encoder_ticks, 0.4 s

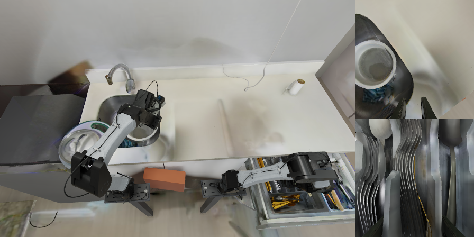R joints -93 137 77 -32 -28 -94, 61 -612 83, 48 1 -88, 2 -100 0, 62. L joints -24 76 66 -51 6 10, 290 80 366, 39 -29 -87, -58 -81 0, 20. Camera -196 -1 1122, 55 -3 -84, -5 -100 0
993,3603,2919,1686,1726,974,62,1773,2915,2797,1470,2116,2160,20

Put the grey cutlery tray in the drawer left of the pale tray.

976,3584,2884,1699,1711,962,76,1773,2915,2797,1470,2116,2160,21
